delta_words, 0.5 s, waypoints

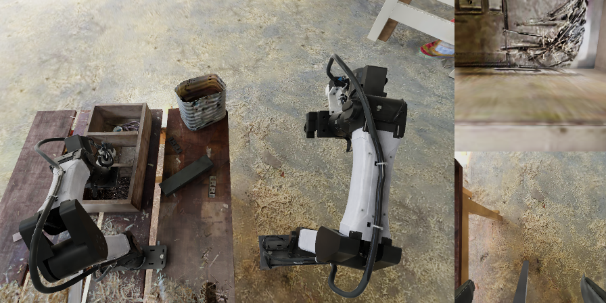R 266 565 379, -2 88 48, 100 1 2, 92. L -388 805 315, 1 98 20, 100 -1 2, 3. Camera 866, 0 88 47, 100 0 0

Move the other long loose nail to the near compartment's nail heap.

R right 0 tipaway 0 L left 2 down 15 near 2 tipnear 1 tipleft 1 close 3
